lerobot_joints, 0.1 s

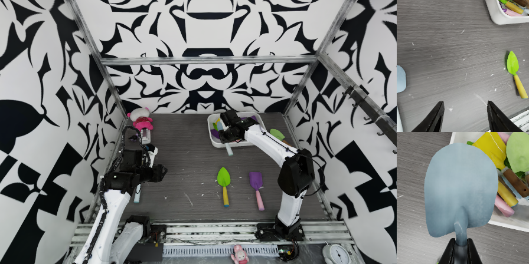R joints 31 110 98 -51 8 13, 421 -86 164, 46 12 -88, 27 -96 1, 16. L joints -5 48 49 -54 19 -4, 221 231 191, 51 -37 -77, -21 -93 31, 55. Camera -118 63 895, 62 -1 -78, -1 -100 0
{"right_j1.pos": 30.7, "right_j2.pos": 109.8, "right_j3.pos": 97.9, "right_j4.pos": -50.7, "right_j5.pos": 7.7, "right_j6.pos": 12.6, "right_grip.pos": 17, "left_j1.pos": -5.3, "left_j2.pos": 48.2, "left_j3.pos": 48.9, "left_j4.pos": -54.5, "left_j5.pos": 19.0, "left_j6.pos": -4.1, "left_grip.pos": 58}

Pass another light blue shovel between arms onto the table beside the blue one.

{"right_j1.pos": 34.7, "right_j2.pos": 98.6, "right_j3.pos": 81.2, "right_j4.pos": -31.6, "right_j5.pos": -12.4, "right_j6.pos": 29.5, "right_grip.pos": 0, "left_j1.pos": -23.5, "left_j2.pos": 28.0, "left_j3.pos": 39.6, "left_j4.pos": -48.8, "left_j5.pos": 5.1, "left_j6.pos": -42.6, "left_grip.pos": 58}
